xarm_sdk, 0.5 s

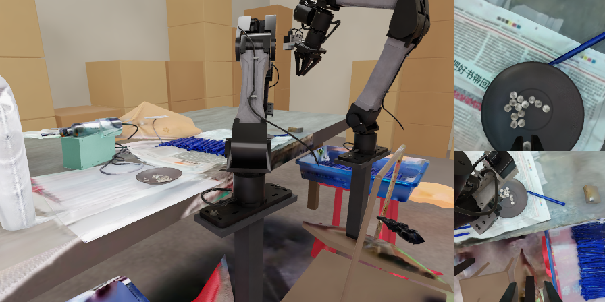R 245 -257 261, 41 -1 -91, -2 -100 0, 24. L 368 -177 63, 34 -34 -88, -75 -66 -4, 8. Camera -369 628 267, 73 -63 -27, -66 -75 -2
right.set_servo_cartesian([244.6, -256.8, 260.9, 179.7, -24.2, -0.8])
right.set_gripper_position(222)
left.set_servo_cartesian([368.0, -176.6, 62.5, -177.2, -28.8, -50.4])
left.set_gripper_position(78)

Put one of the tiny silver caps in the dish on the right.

right.set_servo_cartesian([244.6, -256.8, 261.0, 179.7, -24.2, -0.8])
right.set_gripper_position(229)
left.set_servo_cartesian([364.2, -184.9, 32.1, -180.1, -29.0, -50.0])
left.set_gripper_position(50)
